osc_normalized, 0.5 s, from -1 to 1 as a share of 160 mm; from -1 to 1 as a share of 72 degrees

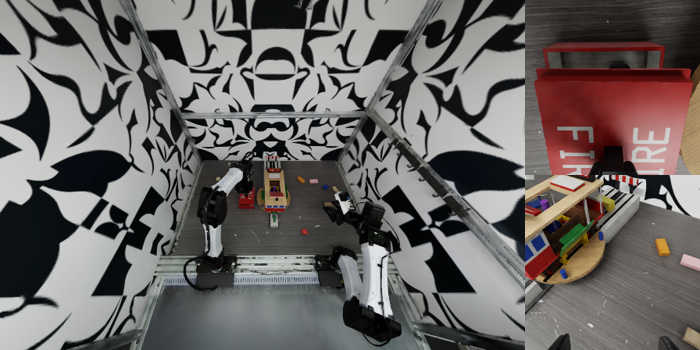R 214 -260 241, 75 47 -46, 53 -85 0, 54. L 375 169 105, 5 -7 -100, -4 -100 7, 12. Camera -116 79 904, 62 -1 -78, -1 -100 1

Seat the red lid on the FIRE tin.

[0.000, 0.000, 0.000, 0.000, 0.000, 0.000, -0.20, 0.026, 0.002, -0.024, 0.006, -0.004, 0.010, 1.00]
